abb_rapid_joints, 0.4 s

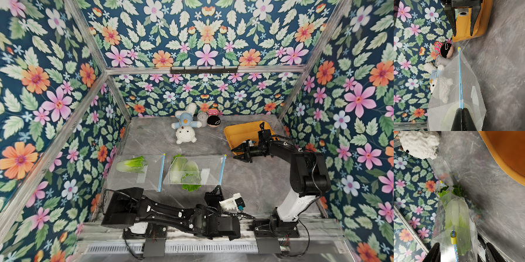R joints 1 102 60 -26 -62 47, 343 -149 123, 13 89 -44, -46 -34 -82, 44. L joints -95 89 55 -23 -68 9, 130 -35 186, 91 -26 -31, -38 -32 -87, 2. Camera -124 52 890, 64 1 -77, 0 -100 -1
T_ROB_R: MoveAbsJ [0.9,101.7,59.5,-26.4,-62.4,47.5], vmax, fine, tool0;
T_ROB_R: g_MoveTo 43.6;
T_ROB_L: MoveAbsJ [-95.0,89.4,54.9,-23.4,-67.9,9.1], vmax, fine, tool0;
T_ROB_L: g_MoveTo 1.8;

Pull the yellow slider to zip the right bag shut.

T_ROB_R: MoveAbsJ [-6.2,93.9,70.7,-56.1,-55.4,20.0], vmax, fine, tool0;
T_ROB_R: g_MoveTo 43.7;
T_ROB_L: MoveAbsJ [-95.9,97.0,45.3,-6.4,-71.6,13.7], vmax, fine, tool0;
T_ROB_L: g_MoveTo 0.0;
